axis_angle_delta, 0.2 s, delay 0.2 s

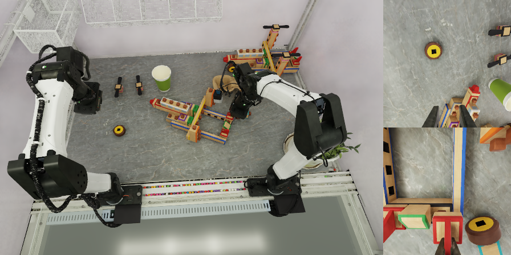R 289 -178 90, 9 22 -97, 91 -42 -1, 5. L 269 324 235, 28 3 -96, 96 -10 27, 21. Camera -163 7 844, 47 -1 -88, -6 -100 -2

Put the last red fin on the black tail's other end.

right position: -0.2 -0.1 -0.1; rotation: -0.64 0.76 0.05 0.5; gripper: 0.0
left position: 0.0 0.0 0.0; rotation: -0.10 0.65 -0.76 0.1; gripper: 2.2
